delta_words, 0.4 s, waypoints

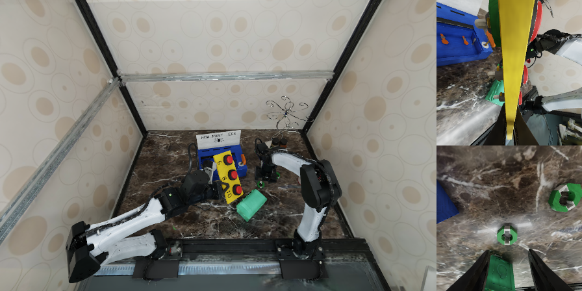R 233 828 452, 1 100 1, 99 0 -15, 59. L 25 640 327, 73 50 47, 66 -68 -31, 8. Camera 883, -1 76 65, 100 1 0

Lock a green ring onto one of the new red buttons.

R left 2 down 35 away 6 cw 1 close 1 L right 0 tipaway 0 close 8
